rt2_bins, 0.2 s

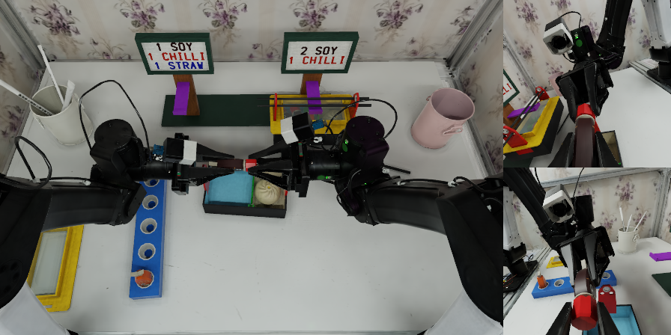R 316 -15 181, 1 100 -1, 99 -1 -13, 22. L 316 37 181, -2 -100 0, -96 2 -29, 18. Camera 8 -9 717, 49 0 -87, 0 -100 0

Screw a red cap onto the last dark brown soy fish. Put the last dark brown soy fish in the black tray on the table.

0 128 128 128 127 208 127 206 128 128 128 126 46 128 220
